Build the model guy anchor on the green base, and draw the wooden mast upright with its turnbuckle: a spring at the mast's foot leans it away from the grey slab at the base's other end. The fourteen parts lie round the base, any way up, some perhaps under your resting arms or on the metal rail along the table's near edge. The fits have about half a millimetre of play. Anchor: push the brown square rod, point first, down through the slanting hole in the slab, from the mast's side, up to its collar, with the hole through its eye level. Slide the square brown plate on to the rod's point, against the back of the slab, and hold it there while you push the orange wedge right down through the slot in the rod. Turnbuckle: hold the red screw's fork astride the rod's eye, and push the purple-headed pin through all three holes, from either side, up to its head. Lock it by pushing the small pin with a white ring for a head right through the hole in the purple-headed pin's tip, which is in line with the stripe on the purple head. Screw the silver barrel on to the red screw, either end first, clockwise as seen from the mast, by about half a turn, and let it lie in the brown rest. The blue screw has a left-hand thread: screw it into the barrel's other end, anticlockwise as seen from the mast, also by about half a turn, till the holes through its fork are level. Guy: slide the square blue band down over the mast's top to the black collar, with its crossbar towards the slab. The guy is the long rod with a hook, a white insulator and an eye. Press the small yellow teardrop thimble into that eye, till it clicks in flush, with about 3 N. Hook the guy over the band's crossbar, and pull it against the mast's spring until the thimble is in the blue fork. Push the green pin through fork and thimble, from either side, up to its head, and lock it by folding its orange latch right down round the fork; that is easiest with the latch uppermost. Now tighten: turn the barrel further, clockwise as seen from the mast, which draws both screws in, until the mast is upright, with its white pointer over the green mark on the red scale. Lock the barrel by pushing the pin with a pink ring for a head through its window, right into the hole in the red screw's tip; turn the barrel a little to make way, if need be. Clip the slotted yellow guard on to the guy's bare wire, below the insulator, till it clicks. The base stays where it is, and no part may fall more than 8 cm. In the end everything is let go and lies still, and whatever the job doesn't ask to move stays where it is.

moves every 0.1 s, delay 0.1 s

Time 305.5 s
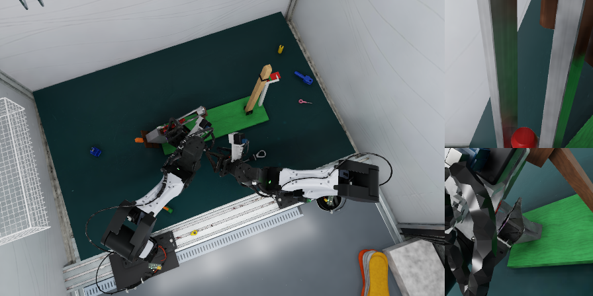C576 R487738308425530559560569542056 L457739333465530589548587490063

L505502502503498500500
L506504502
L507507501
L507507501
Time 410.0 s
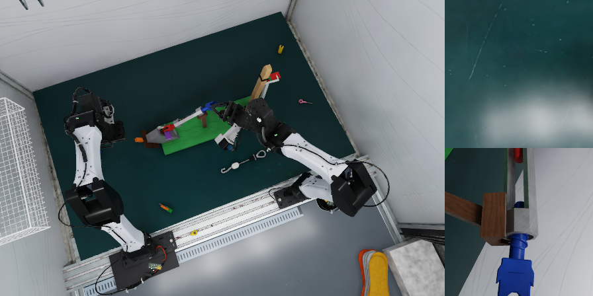C576 R491724340419537546457410497061 L398751325499599515597498526040

L465487495510469509500
L465487495510469509500
L464487494511470510500
L465487493511470510500
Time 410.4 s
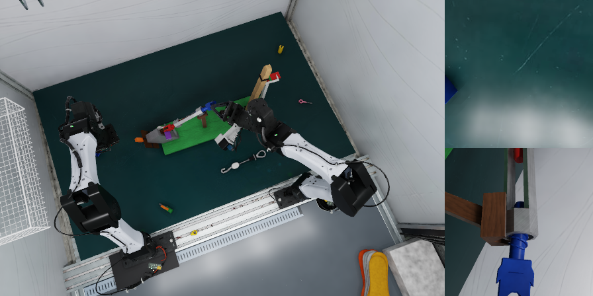C576 R491724340419537546458410497061 L389753320490598514586502551040

L473485497510478509500
L474483499510479509500
L476484499510480509500
L476485496509480509500
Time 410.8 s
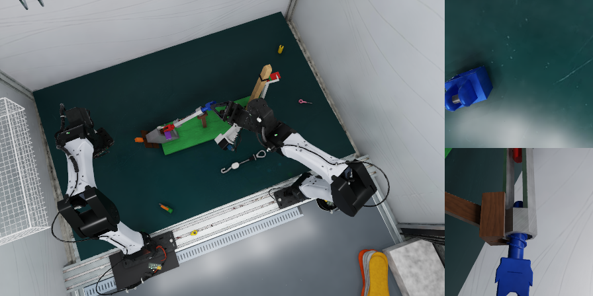C576 R490724340419536546458409497061 L383754316483597514573503568040

L479484498508485508500
L481483500509487508500
L483483501509488508500
L483484499508488508500
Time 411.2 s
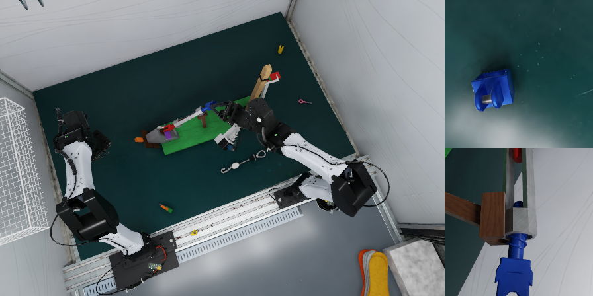C576 R490724340419536546458409497061 L380755313478597513563504577040

L482484500508488508500
L483484501507490507500
L484484500507490507500
L484483500507490507500
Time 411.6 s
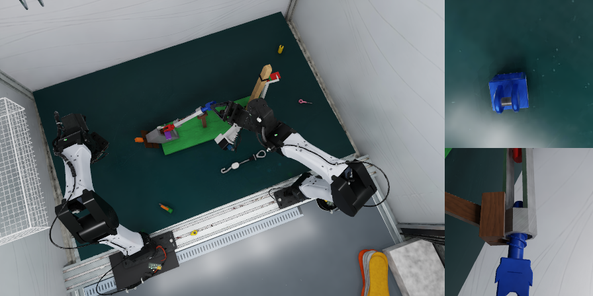C576 R490724340419536546458409497061 L377755311476596513557503582040

L486484501507491507500
L488483502507493507500
L489482504506495507500
L490482504506496507500
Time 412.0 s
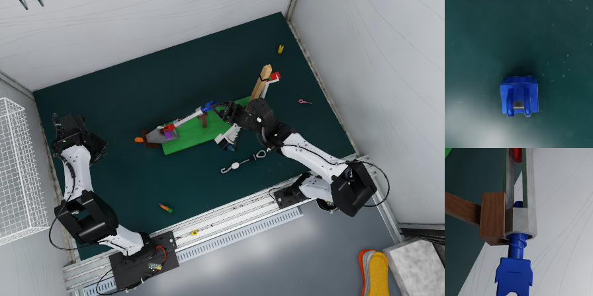C576 R490724340419536546458409497061 L376755310475596512553503585040

L490482504506497507500
L490482505506497507500
L490482504506497506500
L490483504506497506500
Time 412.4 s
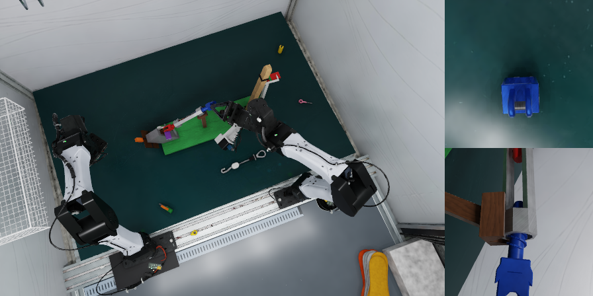C576 R490724340419536546458409497061 L376755310474596512552503585040

L491483504506497506500
L491483504506497506500
L491483504506497506500
L491482505506497506500
L491482505506497506500
L491482505506497506500
L491482505506497506500
L491482504506497506500
L492484504505498506500
L494490503503498504500
L495496502501499503500
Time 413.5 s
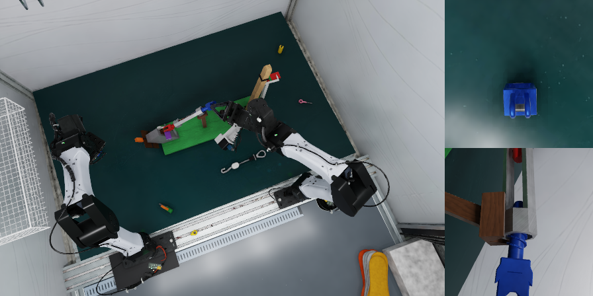C576 R490724340419536546458409497061 L375752311471594516551501586040

L496498501
L496498501
L497498502
L497498502
L497498502
L497498502
L497498502
L497498502
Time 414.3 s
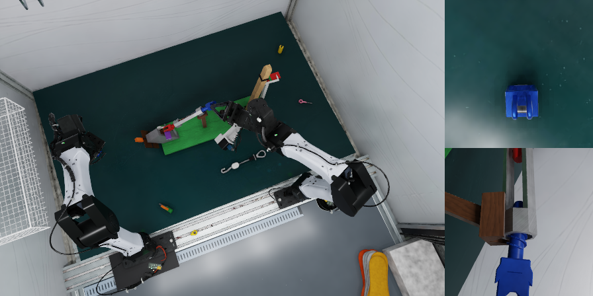C576 R490724340419536546458409497061 L374751311470594516550502586040

L498498502
L499499501
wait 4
L497508503501499500500
L495516504501498500500
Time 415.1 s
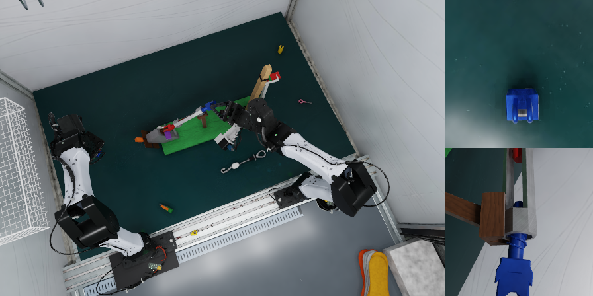C576 R490724340419536546458409497061 L374751311468593516550502587040

L493522505
L494521503499498499500
L495522503498498499500
L496523501497499498500
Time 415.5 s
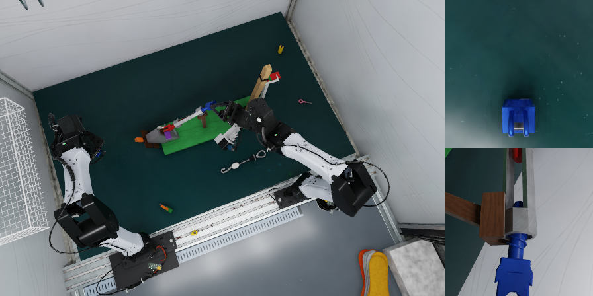C576 R490724340419536546458409497061 L372753313467593518549500587040

L497521500497499498500
L497522499497499498500
L498522499497500498500
L498522499497500498500
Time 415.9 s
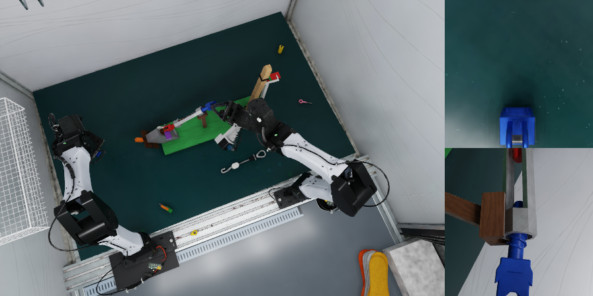C576 R490724340419536546458409497061 L371755313467592518548500588040

L498523499497500498500
L498523499497500498500
L498523499496500498500
L499520499496500498500
